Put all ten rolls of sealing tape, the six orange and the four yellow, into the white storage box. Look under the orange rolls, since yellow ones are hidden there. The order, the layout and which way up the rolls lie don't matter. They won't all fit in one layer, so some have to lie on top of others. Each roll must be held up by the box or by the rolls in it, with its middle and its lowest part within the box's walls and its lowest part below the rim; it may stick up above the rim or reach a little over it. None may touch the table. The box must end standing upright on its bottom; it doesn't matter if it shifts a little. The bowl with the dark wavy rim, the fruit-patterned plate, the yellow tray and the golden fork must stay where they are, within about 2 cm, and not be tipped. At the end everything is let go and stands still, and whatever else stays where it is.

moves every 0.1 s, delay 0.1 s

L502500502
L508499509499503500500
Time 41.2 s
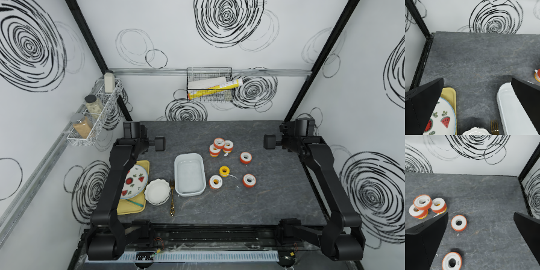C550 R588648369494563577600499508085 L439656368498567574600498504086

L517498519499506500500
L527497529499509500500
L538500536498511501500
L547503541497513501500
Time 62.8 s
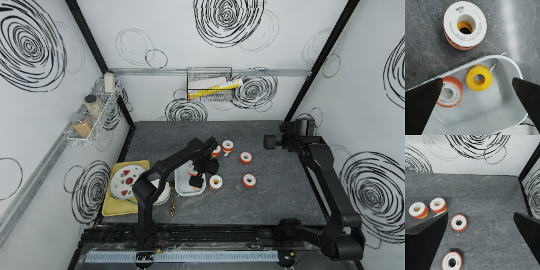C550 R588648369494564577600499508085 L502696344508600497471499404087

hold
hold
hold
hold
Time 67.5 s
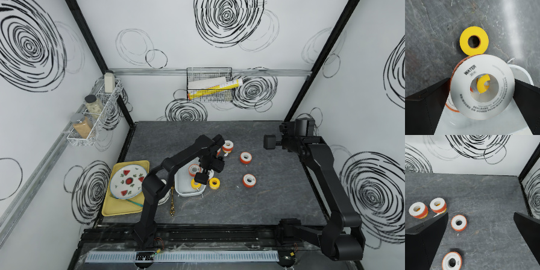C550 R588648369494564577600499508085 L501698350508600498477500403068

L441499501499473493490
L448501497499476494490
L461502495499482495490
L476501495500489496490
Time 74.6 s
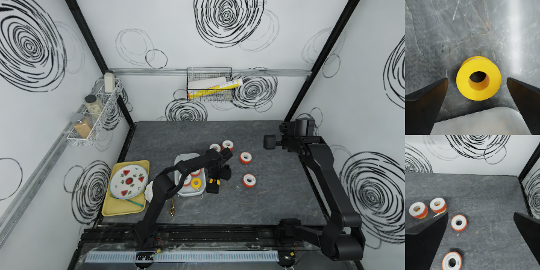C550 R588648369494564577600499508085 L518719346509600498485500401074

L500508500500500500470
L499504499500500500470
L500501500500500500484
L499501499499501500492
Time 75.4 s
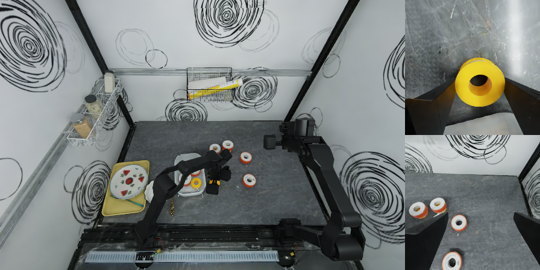C550 R588648369494564577600499508085 L518721346510600498484499401053

L497469501500497500490
L495458502500493499490
L491453503500488499490
L489454504499484499490
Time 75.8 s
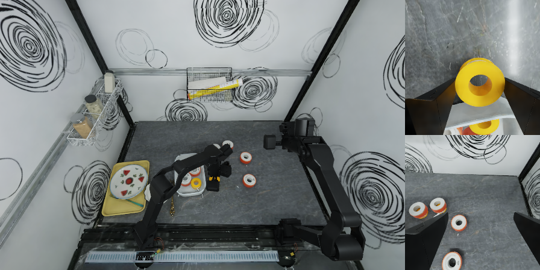C550 R588648369494564577600499508085 L517706346510599498493499400053

L493472503500489499490
L498490501500496499490
hold
hold
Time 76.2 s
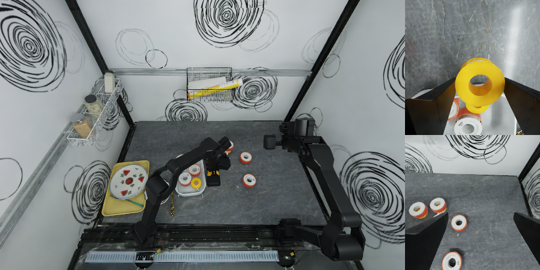C550 R588648369494564577600499508085 L515699347510599500503499400053

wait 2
L500499501
L498499502500497500490
L496500503500494501490
L494501504500490501490
L493501506499486501490
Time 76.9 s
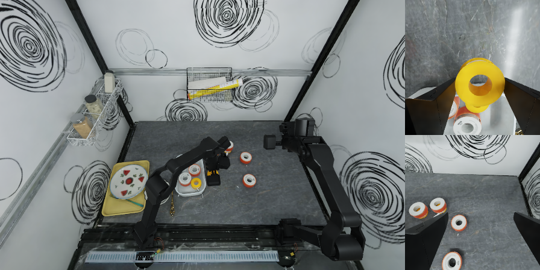C550 R588648369494564577600499508085 L514699348510600500510499401053

L491501507499483501490
L489500508499481501490
L488501508499479501490
L487502509500476501490
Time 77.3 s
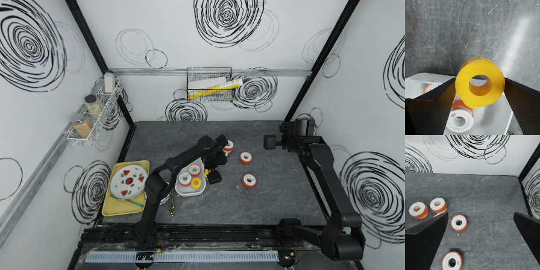C550 R588648369494564577600499508085 L510699351507600501535499406053

L485501509500474501490
L484501510500472501490
L483501510500471500490
L483501511500470501490
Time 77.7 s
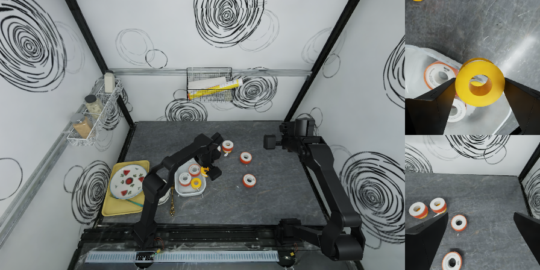C550 R588648369494564577600499508085 L504700354504600504568501426053

L482501511500469501490
L481501511500468500490
L481501510501467500490
L481500509501466500490
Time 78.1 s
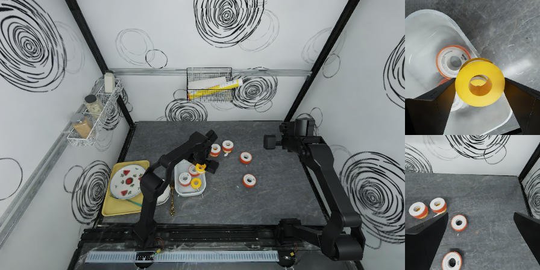C550 R588648369494564577600499508085 L497700358499600506593503463053

L480501509501466500490
L480501509502467500490
L479501509502467500490
L481501508502468500490
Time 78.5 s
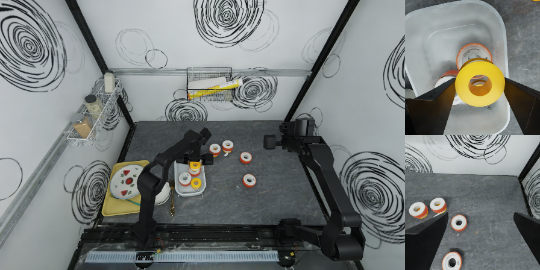C550 R588648369494564577600499508085 L490701361494600507600505509053

L481501507502469500490
L481500506502471500490
L482501505502472500490
L483500505503473500490
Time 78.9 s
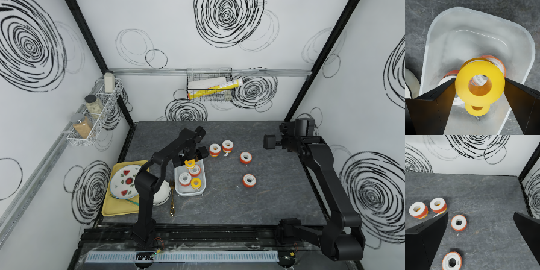C550 R588648369494564577600499508085 L483701364490599507588505548053

L484500505503475500490
L486500504503477500490
L487500504502480499490
L488501503502482500490
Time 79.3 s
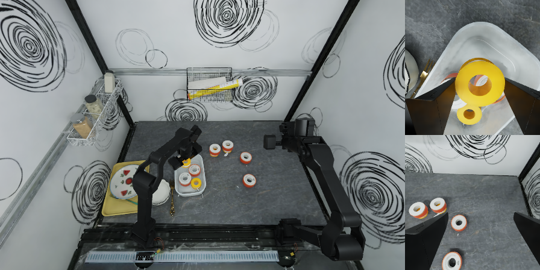C550 R588648369494564577600499508085 L478701366486599508567504574053

L490500502502485500490
L493500501502488500490
L494500501501492500490
L496500501500495500490
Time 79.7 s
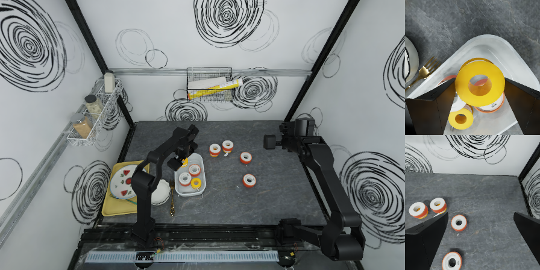C550 R588648369494564577600499508085 L475701367484598508553502584053

hold
hold
hold
hold
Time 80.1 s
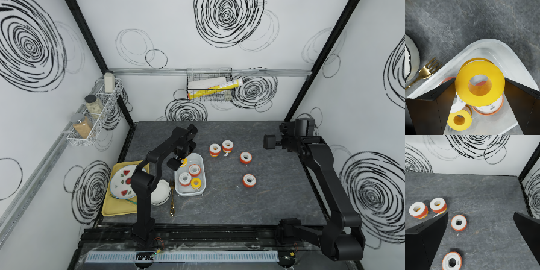C550 R588648369494564577600499508085 L474701367484598507552502585053

hold
L501506501501500501490
L501511502
L501514502501500502490
L500514501
L499514501
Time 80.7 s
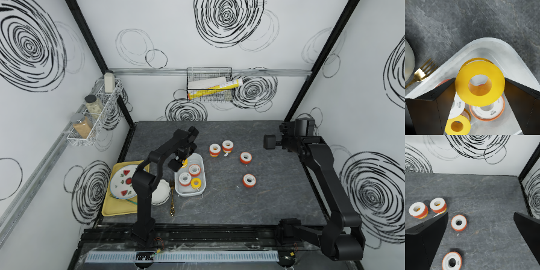C550 R588648369494564577600499508085 L474706367482598509552502585053

L500514501501500501490
L500515501
L500514500
L500514500
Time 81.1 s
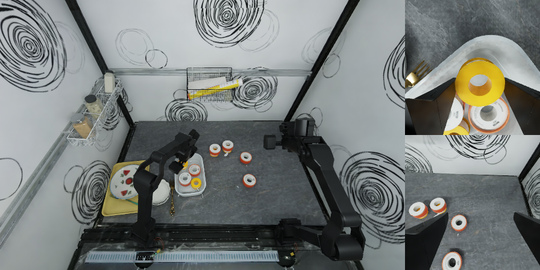C550 R588648369494564577600499508085 L474711368481598510552502585053

L500514500
L500514501
L500514500
L500511500
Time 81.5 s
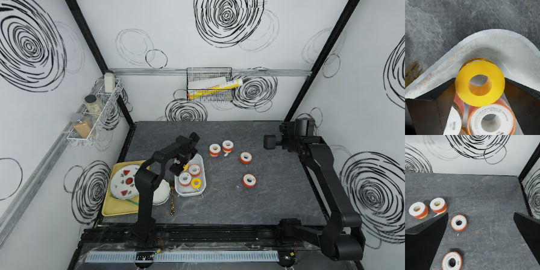C550 R588648369494564577600499508085 L474717368481598510552502585053

L500507500
L500504500500500500515
L500501500500500500515
L500500499500500500512
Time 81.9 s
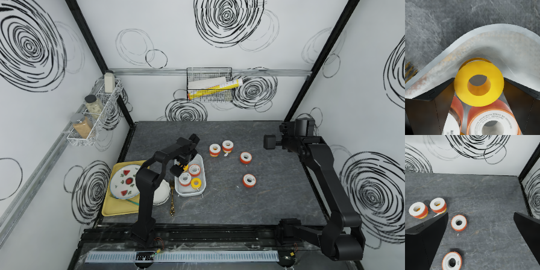C550 R588648369494564577600499508085 L474719368481598510552502585069

hold
hold
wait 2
L500492500
L499484500
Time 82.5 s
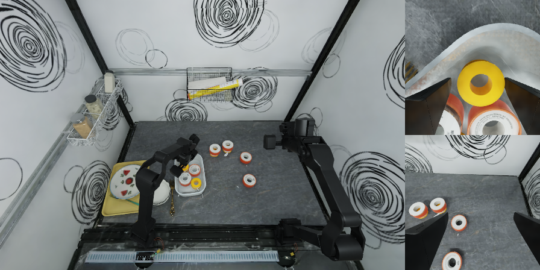C550 R588648369494564577600499508085 L475718368481598510552501585066

L499468500
L499457499
L482458494502505503520
L465465487504511506520
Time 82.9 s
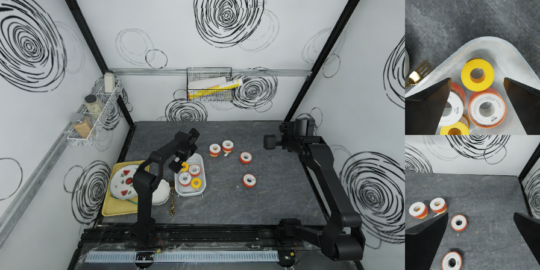C550 R588648369494564577600499508085 L472703366481598510553501585078

L456470485505514508508
L457470484505514507500
L457470484506513507500
L457469485506513507500
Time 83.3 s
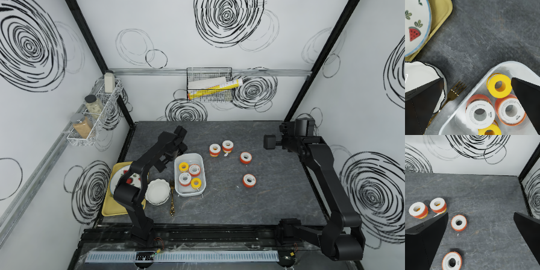C550 R588648369494564577600499508085 L455691361476594522569501572085

L457469485506513507500
L457469484506514506500
L458468484507514506500
L458468484507514506500
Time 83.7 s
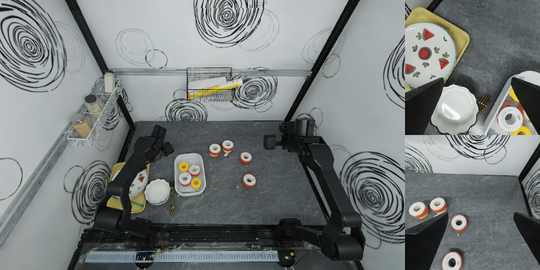C550 R588648369494564577600499508085 L437678355474590536582501558085

L459469484507514505500
L459469484508513505500
L476481491505508503500
L493494497501503501500
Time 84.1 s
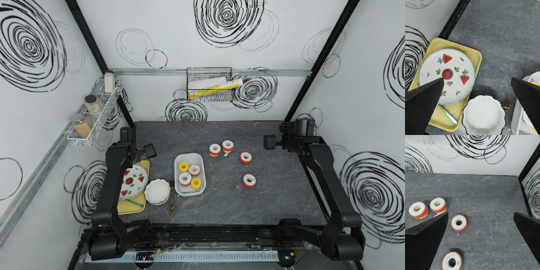C550 R588648369494564577600499508085 L422667350476584549590501543085

hold
hold
hold
hold
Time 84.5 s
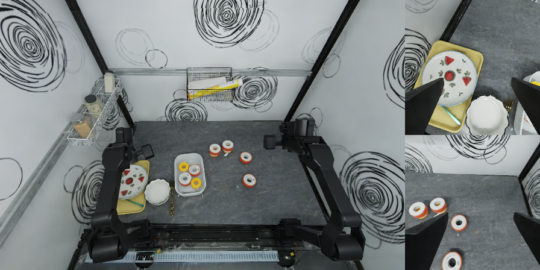C550 R588648369494564577600499508085 L423667350477584548590500543085

R499500502
R496502507498497499500
R491504514496494498500
R485506521494491496500
R480510527493489495500
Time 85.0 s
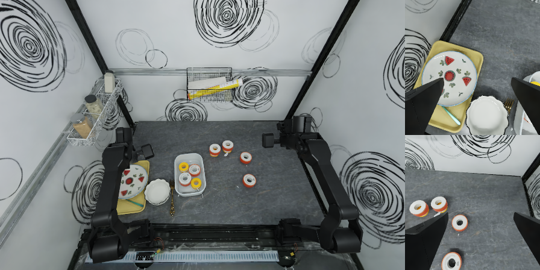C550 R585649374491567573599497515085 L423667350477584548590500543085

R476515532491487495500
R472520535490486495500
R468526536490484494500
R465531536490483494500
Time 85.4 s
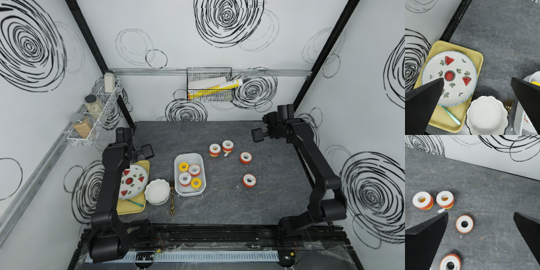C550 R574657388483577561594493534085 L423667350477584548590500543085

R462537535489482494500
R460541532489482495500
R460545527490482495500
R461548522491482495500
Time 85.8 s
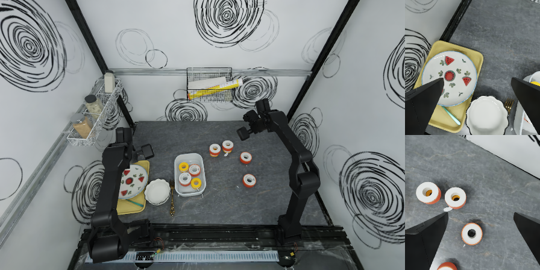C550 R558674401476587544582493557085 L423667350477584548590500543085

R464548518491483496500
R467546513492485497500
R471541508493487497500
R477534505495490498500
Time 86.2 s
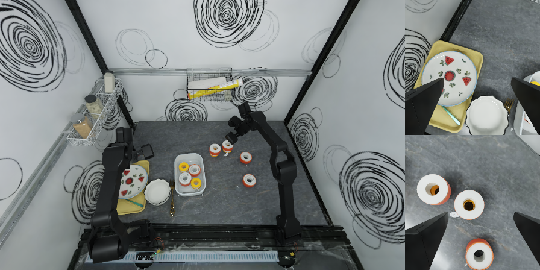C550 R545693406473592528567497574085 L423667350477584548590500543085

R483526502496492498500
R489515501497495499500
R496505501
hold
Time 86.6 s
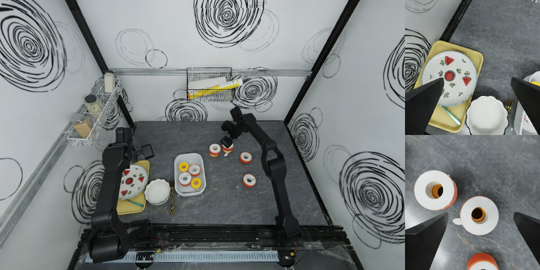C550 R540700406472594522561500579085 L423667350477584548590500543085

hold
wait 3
R501505500
R502510499499500498500
R502514499
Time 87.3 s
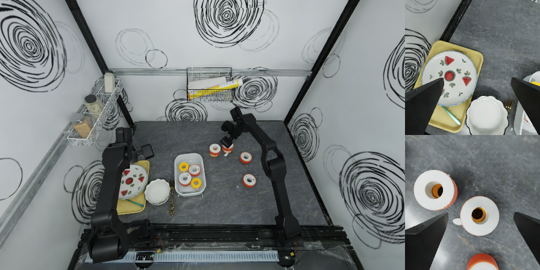C550 R541702406473594521561500579085 L423667350477584548590500543085

R503512500
R502514500499500499500
R501512500
R501513500
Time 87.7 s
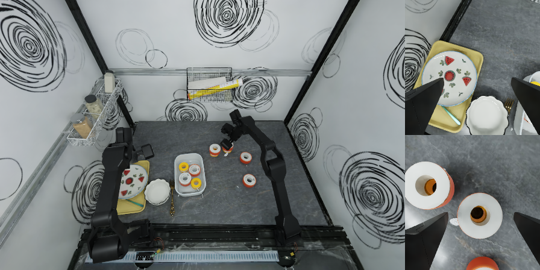C550 R541707406474595520561500579085 L423667350477584548590500543085

R501514500
R500512501
R499511501
R500507500500500500471
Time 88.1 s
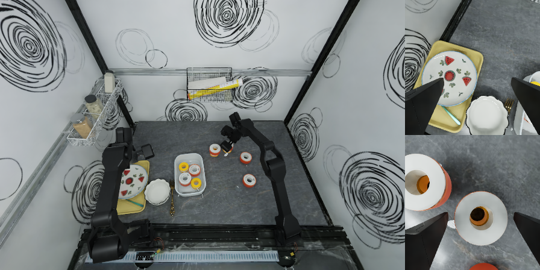C550 R541711406474594520561500579085 L423667350477584548590500543085

R501503500500500500471
R500500500500500500484
R500500500500500499490
R500500500500500499490
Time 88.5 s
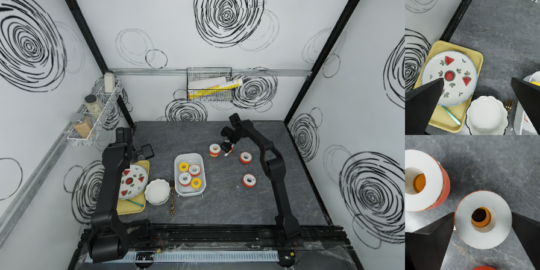C550 R541712406474595520561500579067 L423667350477584548590500543085

R500500500500500500490
R500491500
R500484499
R500471499
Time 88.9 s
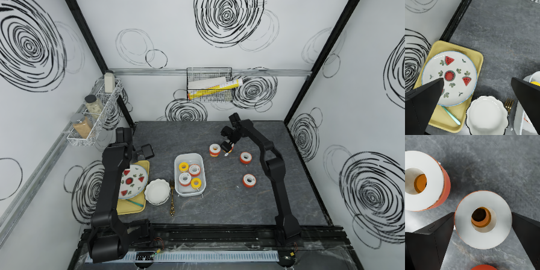C550 R541710406475595520561500579067 L423667350477584548590500543085

R500462498501500501490
R500474499
R500491500
hold
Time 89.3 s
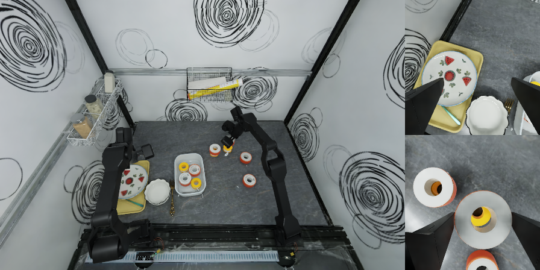C550 R541700406474594521561500579067 L423667350477584548590500543085

hold
hold
hold
R486500493500496500490
R451497475500485500490
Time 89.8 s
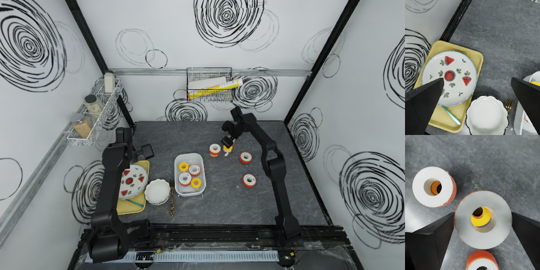C550 R541700405474594520561500580067 L423667350477584548590500543085

R412495448500473499490
R391493424500464499490
R396492411500463499490
R418493415500468499490
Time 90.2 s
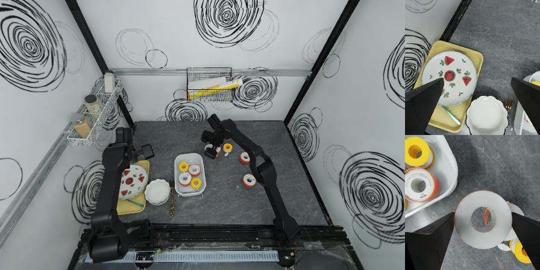C550 R502698378468595507520500598067 L423667350477584548590500543085

R451495442500479499490
R481498476500491500490
R498499497
hold
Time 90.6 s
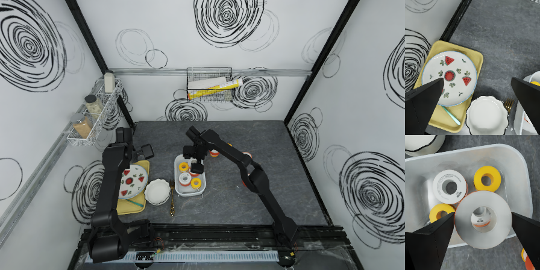C550 R490697363468595501502500600067 L423667350477585548590500543085

hold
hold
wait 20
R500505499
R500511498500500501490
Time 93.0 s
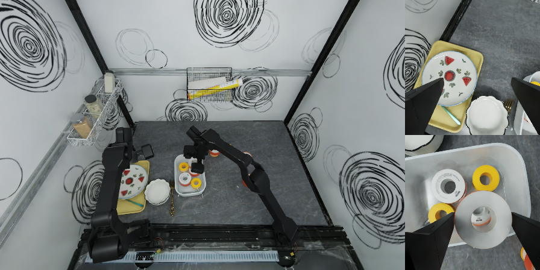C550 R491697363468595501502500600067 L423667350477585548590500543085

R500513498
R500513499
R500512499
R500513500
